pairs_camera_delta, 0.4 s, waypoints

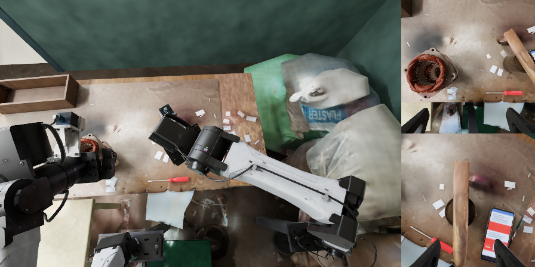R -56 22 583, -26 -9 96, 84 -52 17, 66. L -265 60 482, -3 -14 99, 100 -6 2, 94. Camera 727, 0 -35 -94

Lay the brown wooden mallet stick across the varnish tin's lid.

R: position x=+50 y=+15 z=-46 rotation rx=+0.5 ry=-0.8 rz=+0.9 grip=+1 | L: rotation rx=-0.1 ry=+0.0 rz=+0.0 grip=+1
